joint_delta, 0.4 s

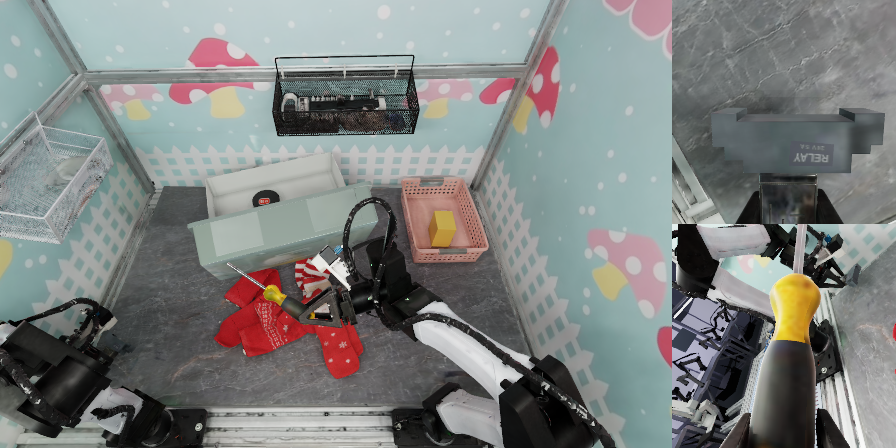R joints 31 68 38 5 -73 29, 155 -24 257, -26 96 -12, 61 7 -79, 34. L joints 65 80 44 -56 20 93, 133 462 62, 29 -18 -94, -43 -90 3, 27. Camera -120 -78 881, 62 0 -78, 0 -100 0

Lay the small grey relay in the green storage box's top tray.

R500500500500500500487 L497490507502495491489
